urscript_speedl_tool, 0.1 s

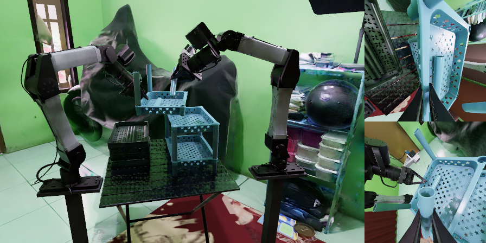R -27 132 939, -71 54 46, 71 56 43, 19. L -156 223 1003, 64 75 18, 76 -64 -4, 12. Camera 504, 0 31 95, 100 0 0

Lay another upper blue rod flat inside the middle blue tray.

speedl(in_tool([0.032, 0.015, 0.098, -0.13, -0.43, 0.48]), a=5) # right
rq_move(255) # right
speedl(in_tool([0.000, 0.000, 0.000, 0.00, 0.00, 0.00]), a=5) # left
rq_move(255) # left
